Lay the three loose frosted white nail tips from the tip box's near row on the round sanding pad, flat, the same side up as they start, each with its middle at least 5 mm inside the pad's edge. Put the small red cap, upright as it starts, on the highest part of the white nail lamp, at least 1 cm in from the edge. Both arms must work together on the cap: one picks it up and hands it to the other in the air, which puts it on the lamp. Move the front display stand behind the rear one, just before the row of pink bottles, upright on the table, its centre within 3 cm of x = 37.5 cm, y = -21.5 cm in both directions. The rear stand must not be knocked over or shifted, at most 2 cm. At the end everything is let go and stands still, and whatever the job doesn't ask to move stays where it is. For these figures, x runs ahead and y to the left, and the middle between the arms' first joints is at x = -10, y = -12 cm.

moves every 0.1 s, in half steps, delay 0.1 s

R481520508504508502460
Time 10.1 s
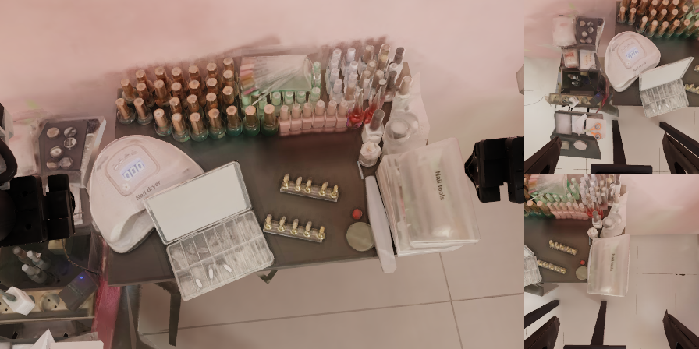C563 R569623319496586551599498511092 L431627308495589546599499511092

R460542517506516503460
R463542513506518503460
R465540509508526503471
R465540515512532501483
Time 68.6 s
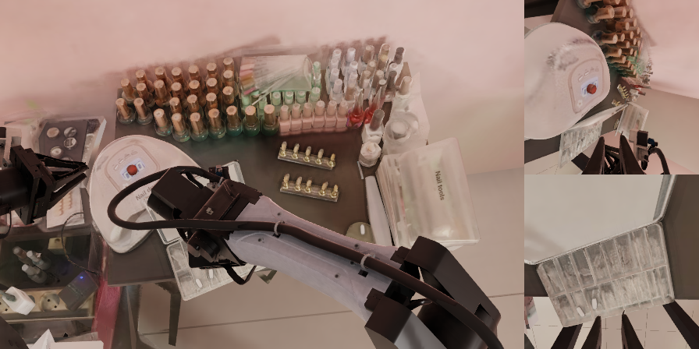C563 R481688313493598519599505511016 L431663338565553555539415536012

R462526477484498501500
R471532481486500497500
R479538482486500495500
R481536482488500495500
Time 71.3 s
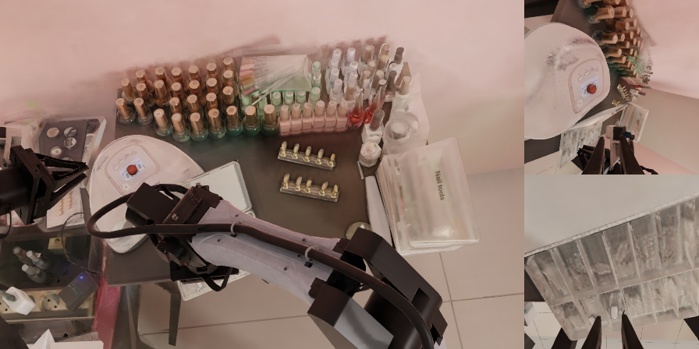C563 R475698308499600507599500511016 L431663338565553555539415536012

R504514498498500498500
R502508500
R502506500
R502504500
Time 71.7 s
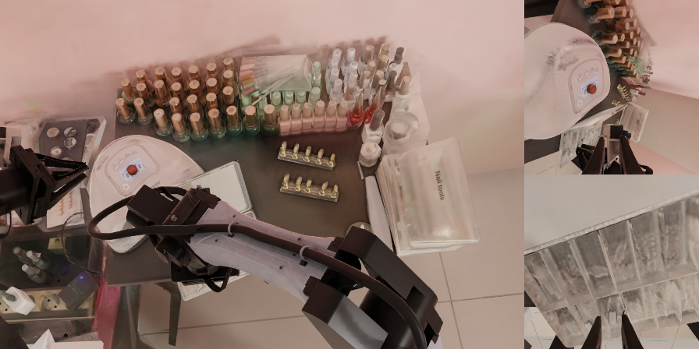C563 R476700308500600506599499511016 L431663338565553555539415536012

hold
hold
R502504500
R502506500498500498500
R502506500
R502506500
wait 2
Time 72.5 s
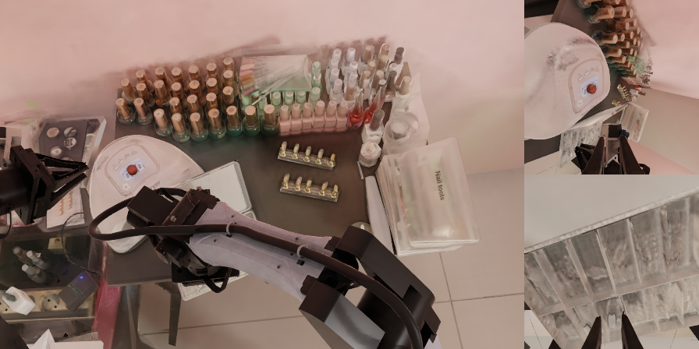C563 R476701308501600505599499511016 L431663338565553555539415536012

R500500500500500500490
R498500500500500500490
hold
hold
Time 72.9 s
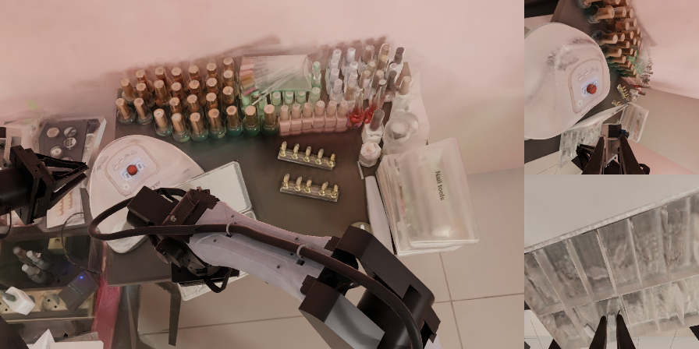C563 R476701308501600505599499511007 L431663338565553555539415536012

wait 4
R500494500
R498490500502500502500
R496480504504500504500
R494470503505500506500
R492454505507500511500
R489440507511500513500
R513424515513502515500
R536410523517504515500
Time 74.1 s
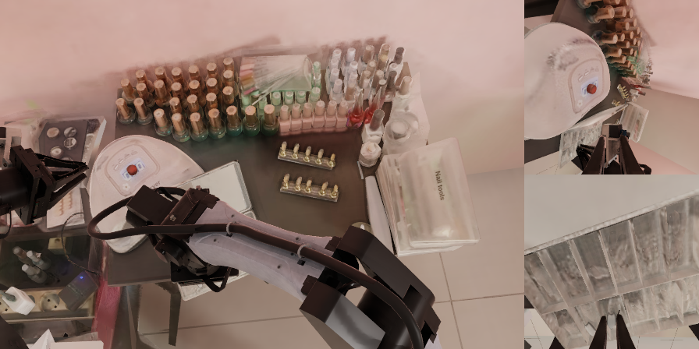C563 R475699308500600506599500511007 L431663338565553555539415536012

R564426526515506509500
R586452531512508501500
R596476530510506495500
R596484528509504491500
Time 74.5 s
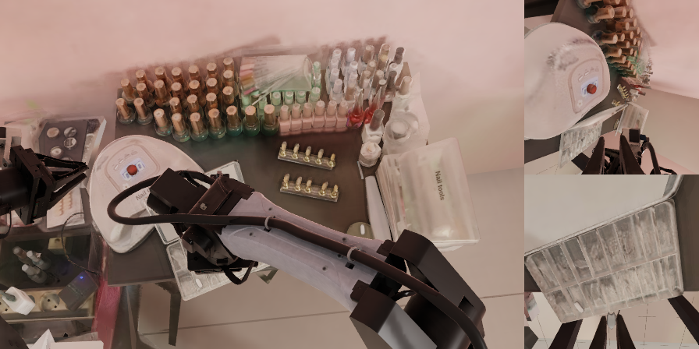C563 R484691311496599510600503507007 L431663338565553555539415536012

R596478528511502493500
R594474528513502493500
R596474528513502493500
R594476528513502493500
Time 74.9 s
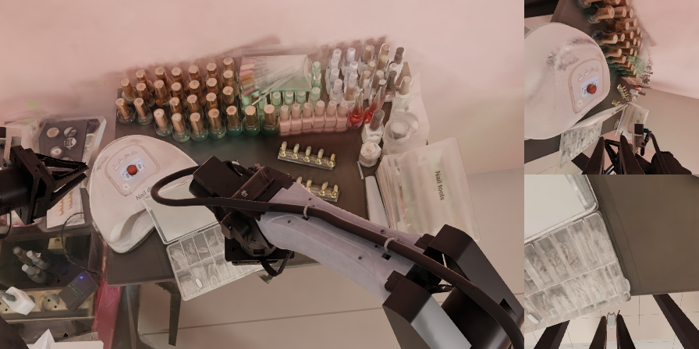C563 R498691314502599511600498503007 L431663338565553555539415536012

R594480526511502491500
R596480526511502491500
R596480526511502491500
R596480524511502491500
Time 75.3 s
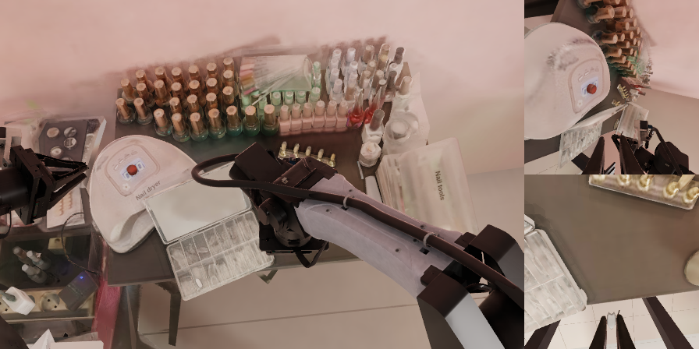C563 R512691318506599512600494499007 L431663338565553555539415536012

R596482524511502489500
R598484523511502489500
R596484522511500489500
R589496514505500488500
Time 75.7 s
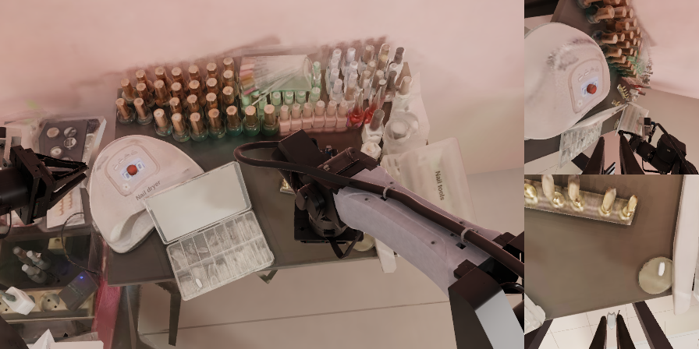C563 R526690322511599513599489495007 L431663338565553555539415536012

R578506507501498488500
R564514501499498488500
R552514498499498490500
R539518493495496492500
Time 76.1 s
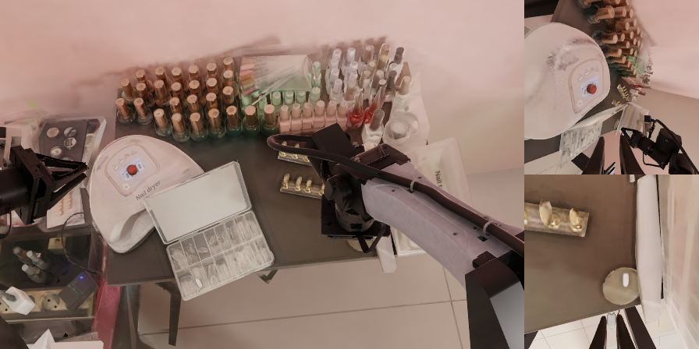C563 R536692324515598512599485493007 L431663338565553555539415536012

R529524490493496491500
R523528488491496491500
R521528486491498491500
R521522488493500493500
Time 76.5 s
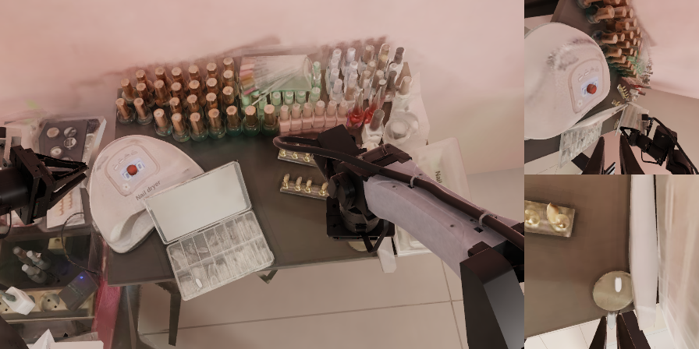C563 R539695323517598508598483495007 L431663338565553555539415536012

R521520490495500494500
R519520488495500494500
R519520488493498493500
R519516490494498496500
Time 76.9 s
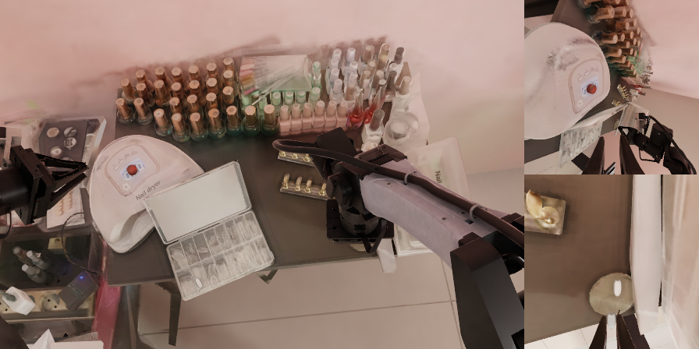C563 R539697322519598505598481496007 L431663338565553555539415536012

R517512491
R515506491
R515506491
R515506491
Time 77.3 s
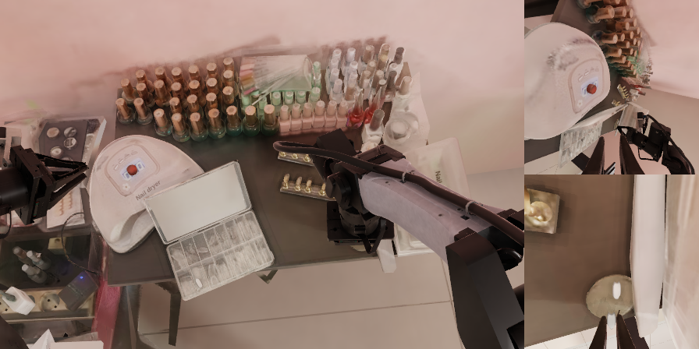C563 R540698322519598504598481496007 L431663338565553555539415536012

R515506491
R510502495
R506498499
R504496500
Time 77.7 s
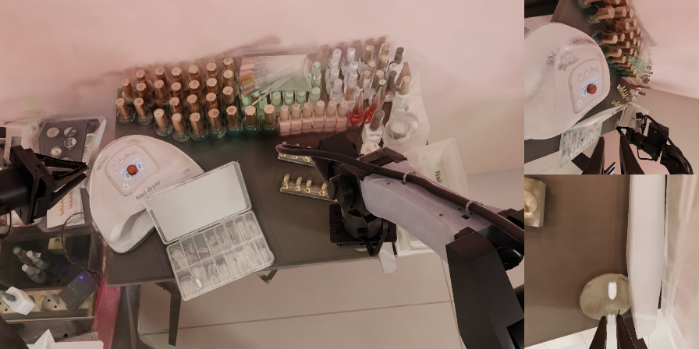C563 R541700321520598502598480497007 L431663338565553555539415536012

R504496500
R502496502
R500494504
R500494504
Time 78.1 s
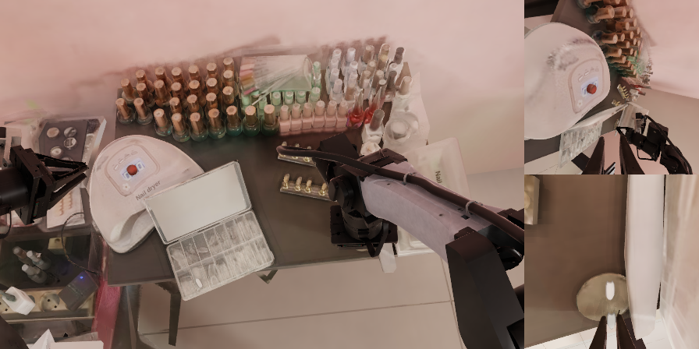C563 R542700321521598502598479497007 L431663338565553555539415536012

R500494502
R500496502
R498496502
R498496502
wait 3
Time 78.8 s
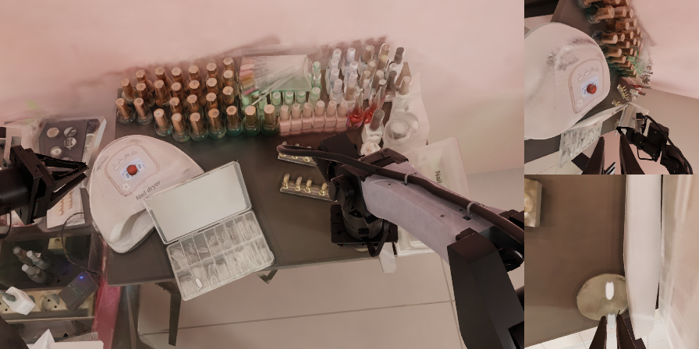C563 R542699321521598503598479497007 L431663338565553555539415536012

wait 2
R500500500500500500513
R500500500500500500513
R500500500500500500508
hold
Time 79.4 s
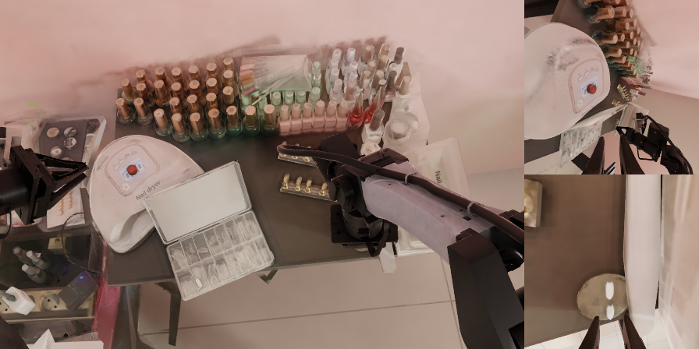C563 R542699321521598503598479497019 L431663338565553555539415536012

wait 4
R500494502502500500500
R498490504504500500500
R489460511516500505500
R481434516527500508500
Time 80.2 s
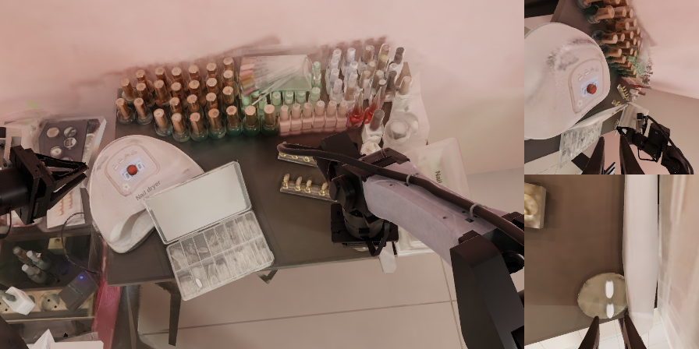C563 R541698322520598505598480497019 L431663338565553555539415536012

R453442506521492510500
R431466490509486507500
R414494479496480506500
R435498486496486506500
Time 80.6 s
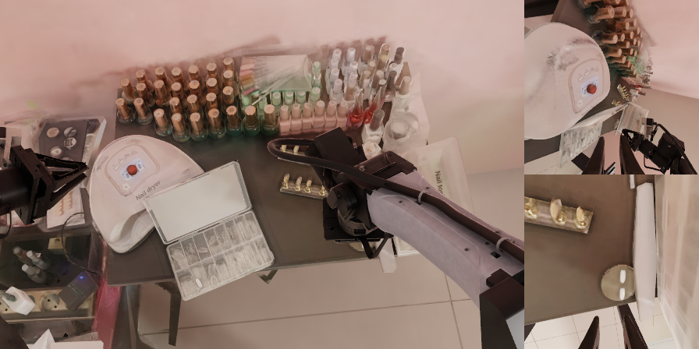C563 R535689322515597517599485500019 L431663338565553555539415536012

R429502490493488507500
R421508483491486507500
R404510478489482509500
R423512479489486507500
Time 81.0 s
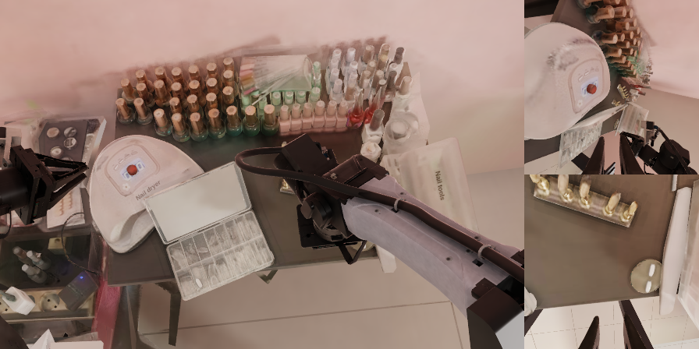C563 R524687320511598518599487510019 L431663338565553555539415536012

R425514480489486507500
R420512477487486507500
R404512474487482507500
R424514477490486505500
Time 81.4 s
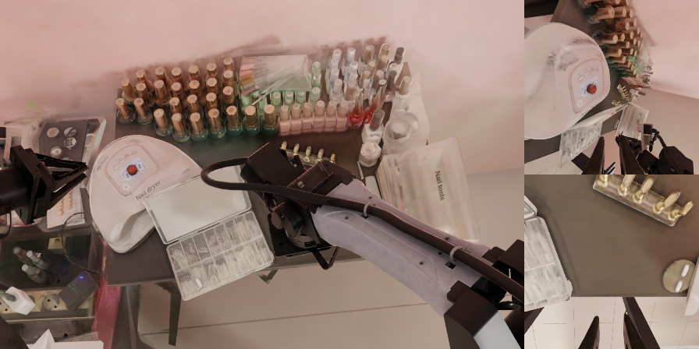C563 R513687317507598517598490519019 L431663338565553555539415536012

R424514477490486505500
R420514475488486505500
R404514472487482507500
R424516475487486507500
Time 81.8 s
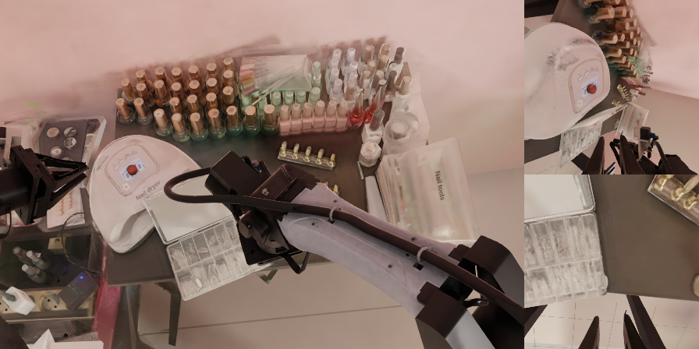C563 R501687314503599515596493528019 L431663338565553555539415536012

R426516474488486505500
R420516473488484505500
R404516468487480507500
R426518470488484505500
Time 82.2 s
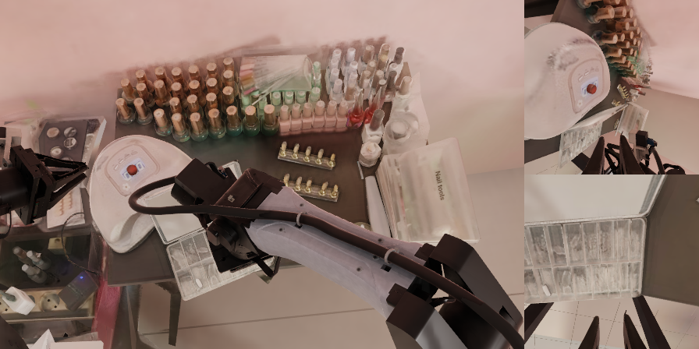C563 R489687312498599513593497537019 L431663338565553555539415536012

R428522472488482503500
R428524472488482503500
R424526471488480503500
R434528468488480503500
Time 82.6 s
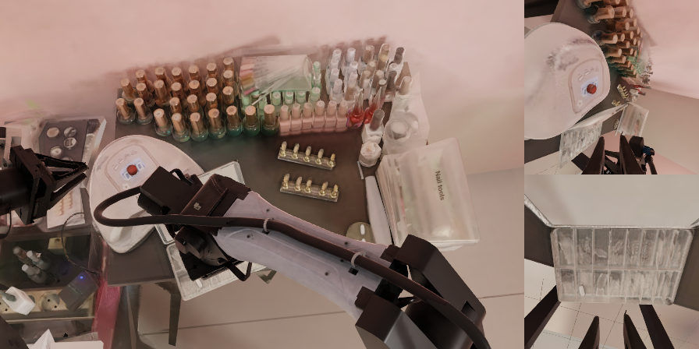C563 R479687309494599511590501544019 L431663338565553555539415536012

R450526476490484503500
R466534479488488497500
R475540482488492495500
R481544482489494493500
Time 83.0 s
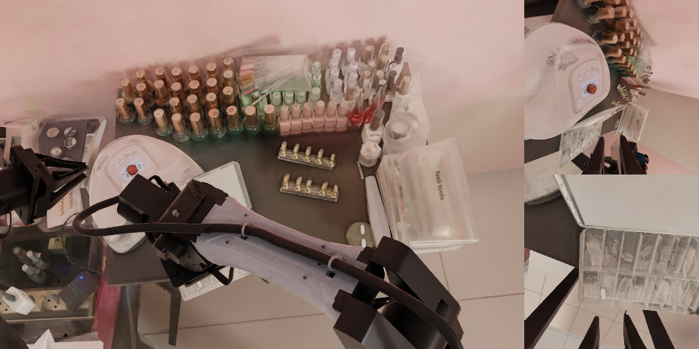C563 R473688307493599508587502549019 L431663338565553555539415536012

R486542481489494493500
R483538483489494493500
R483538483489494493500
R483540483489494493500
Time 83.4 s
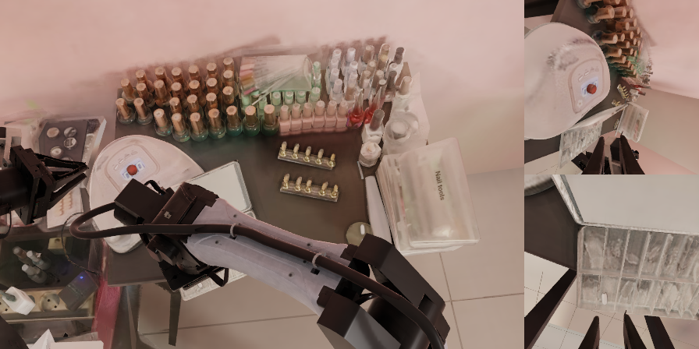C563 R472692306496600506587501550019 L431663338565553555539415536012

R486536481488496495500
R487530483490496495500
R487524485492496497500
R487522485492496497500
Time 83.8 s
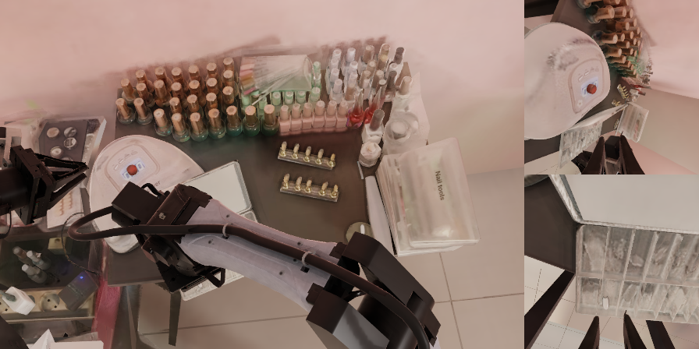C563 R472694306498600504587500550019 L431663338565553555539415536012

R487524485492496497500
R487524487492496497500
R491520487492496497500
R497512492
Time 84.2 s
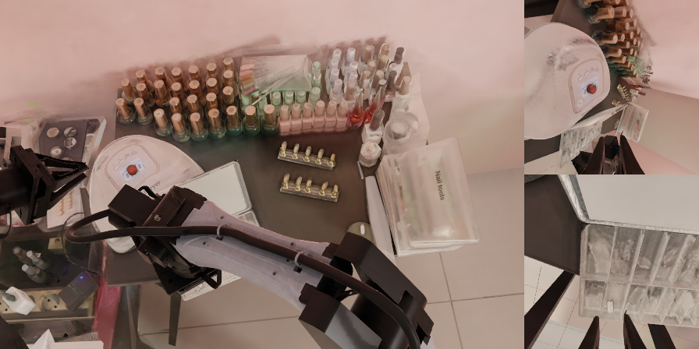C563 R471696305498600502586500551019 L431663338565553555539415536012

R496502498
hold
hold
hold
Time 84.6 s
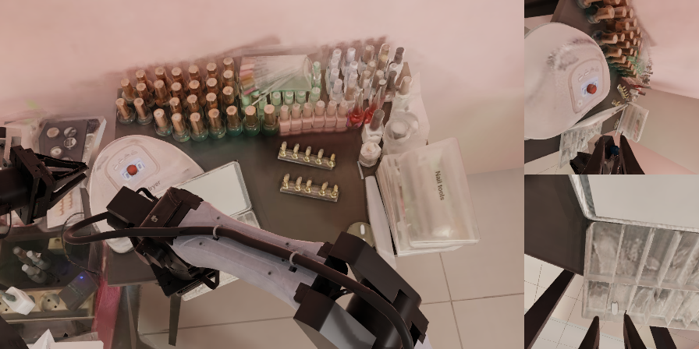C563 R470696304498600501586501552019 L431663338565553555539415536012

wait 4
R502506498
R504512498500502498500
R504514498
R504518496498500496500
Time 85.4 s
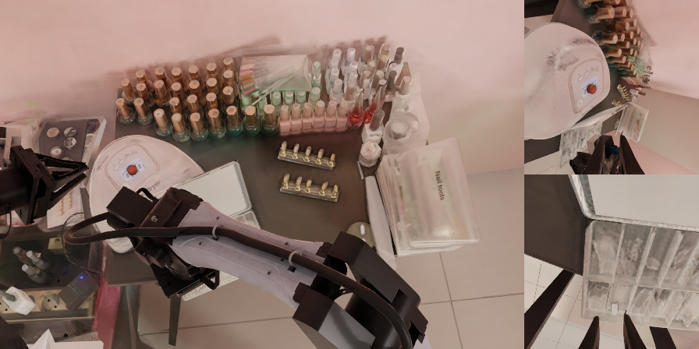C563 R470697304499600500585501552019 L431663338565553555539415536012

R506520497
R506522497498502496500
R506518497
R504516498
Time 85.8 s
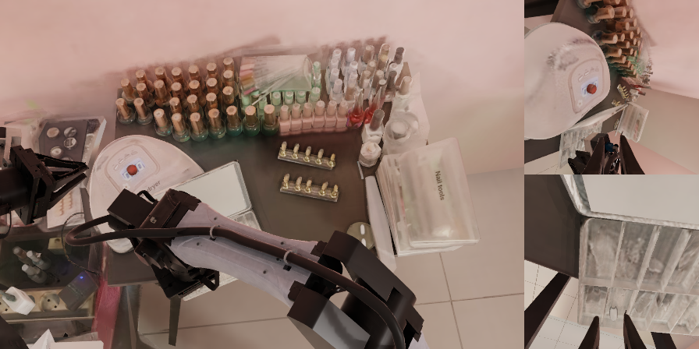C563 R470699304500600499585500552019 L431663338565553555539415536012

R504512496
R506512497
R506510497
R506510497
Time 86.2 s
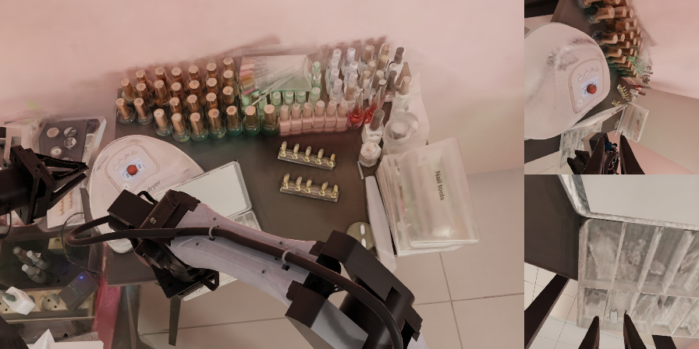C563 R470699304500600500585500552019 L431663338565553555539415536012

R506508497
R506506497
R504504498
hold
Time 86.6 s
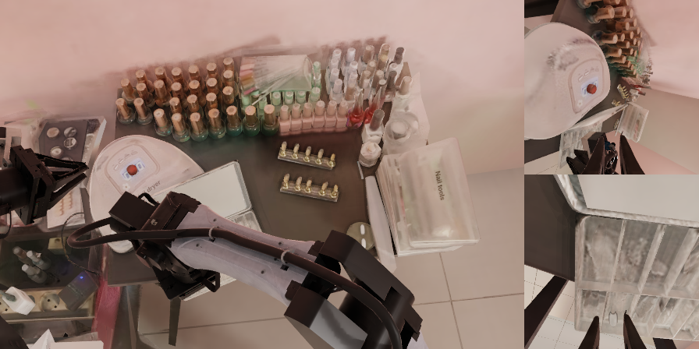C563 R471700303501600499586500552019 L431663338565553555539415536012

hold
hold
R500500500500500500486
R500500498500500498486
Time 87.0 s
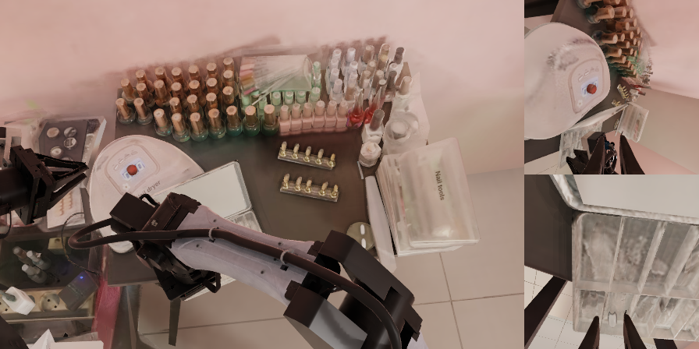C563 R471701303501600499586500551015 L431663338565553555539415536012

R500500498500500500495
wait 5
R500496500
R498490502
R496480504502500504500
R492468503503500506500
R490454505507500511500
R487440507509500513500
R512424519511506517500
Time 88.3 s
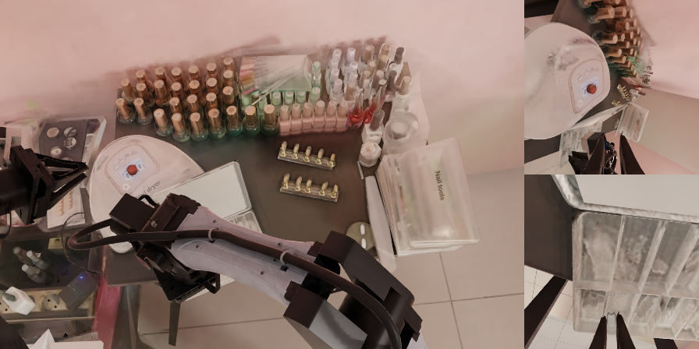C563 R471700303501600499586500551007 L431663338565553555539415536012

R535412531514512519500
R559424537513518515500
R574442549511524511500
R582464547510524505500
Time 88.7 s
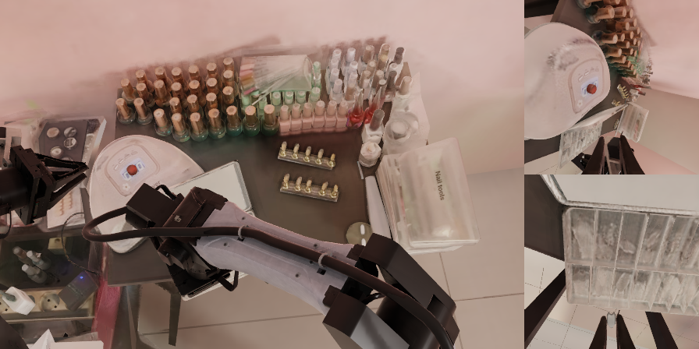C563 R477693305495600503588503547007 L431663338565553555539415536012

R555472533508516503500
R553470533508516503500
R561468537510518505500
R579468543510522505500
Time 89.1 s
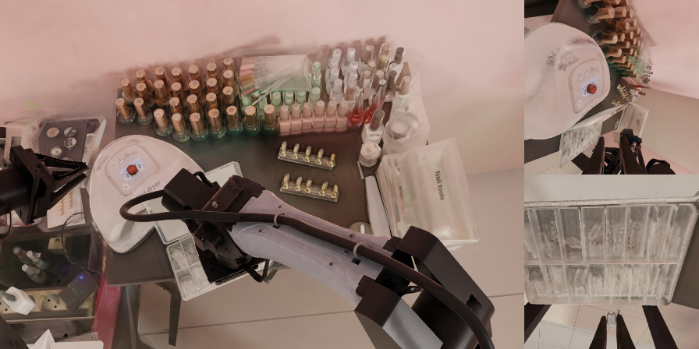C563 R488693308497600504592501538007 L431663338565553555539415536012

R557466539510518505500
R555468535510516503500
R561472535510518503500
R579472541510522503500
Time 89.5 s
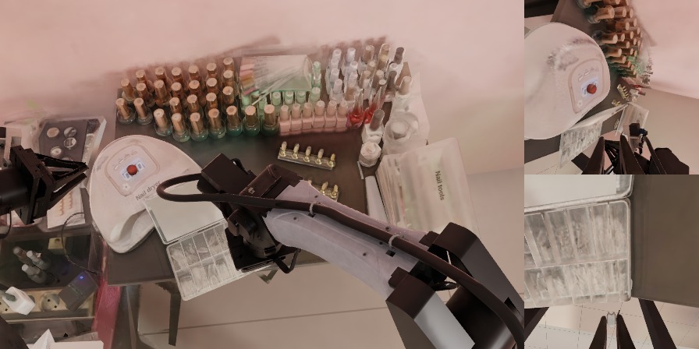C563 R498692312498600505596501529007 L431663338565553555539415536012

R557470537512516503500
R557470535512514503500
R563472536512516501500
R581474541510520501500
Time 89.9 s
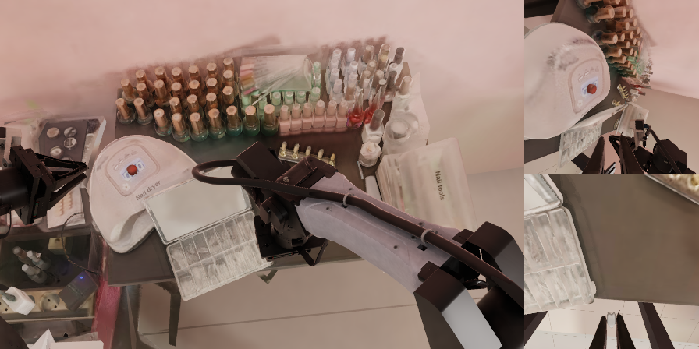C563 R509692316499600506598500519007 L431663338565553555539415536012

R559472537510512501500
R559474535510512501500
R565474534510512501500
R581474539512516501500
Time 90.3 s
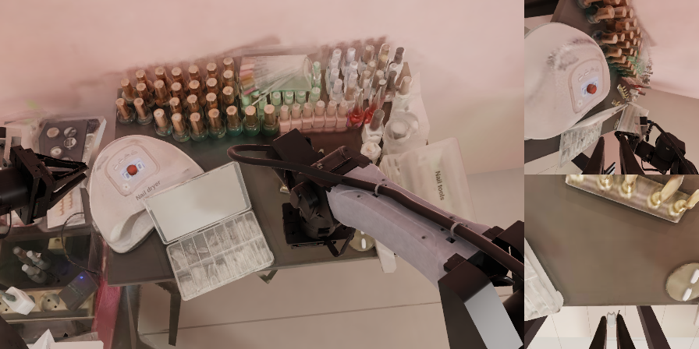C563 R519692320500600507600499509007 L431663338565553555539415536012

R559474533512512501500
R554486527506510499500
R552498521502508496500
R558504521500510496500
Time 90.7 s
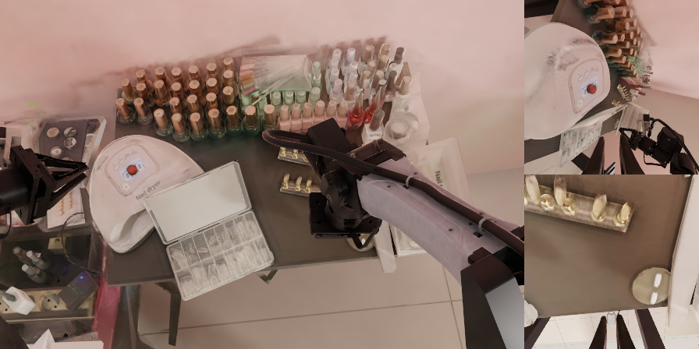C563 R529692324502600507600498500007 L431663338565553555539415536012

R551506516500508496500
R533514511496502496500
R522520504495498494500
R516524501493498493500
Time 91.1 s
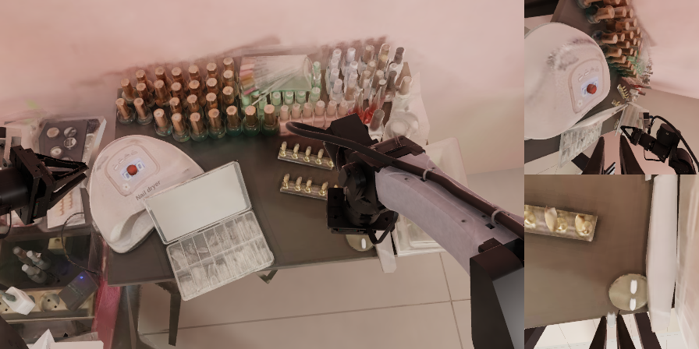C563 R535694325503600506600497495007 L431663338565553555539415536012

R516520501492498495500
R516516503494498496500
R516514503494500496500
R514512503496500496500
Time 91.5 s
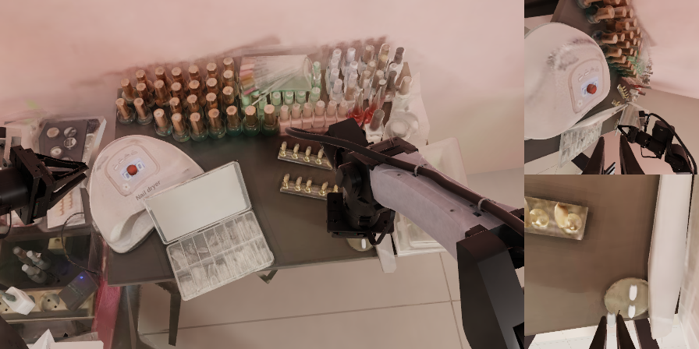C563 R536698324505600501600495496007 L431663338565553555539415536012

R514514503496500496500
R512508505
R512506505
R511502507
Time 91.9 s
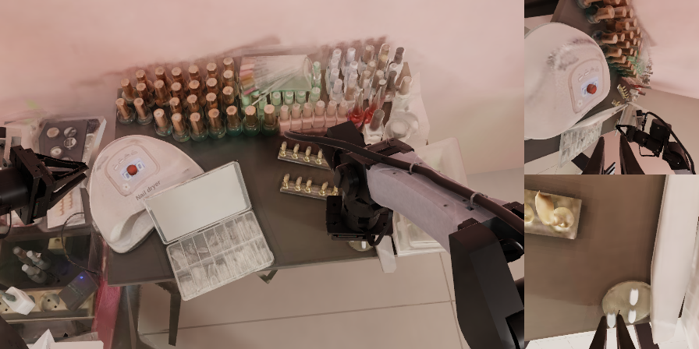C563 R537700323506600499600494496007 L431663338565553555539415536012

R511500507
R511500507
R511500507
R509500507
R506500504
R502498504
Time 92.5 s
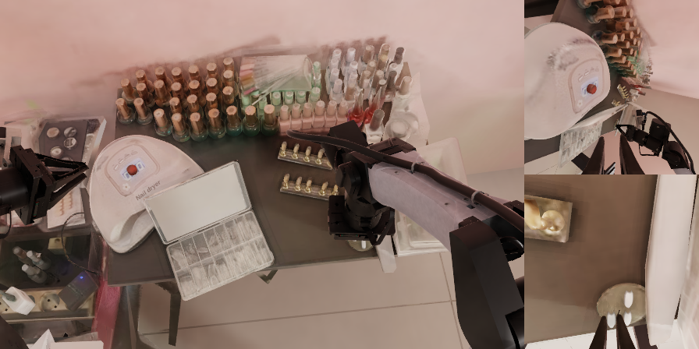C563 R538700323507600498600493496007 L431663338565553555539415536012

R500498504
R500498504
R500498504
R498498504
R498498504
R498498504
R498496504
R498496504
R498496504
R498496504500500502508
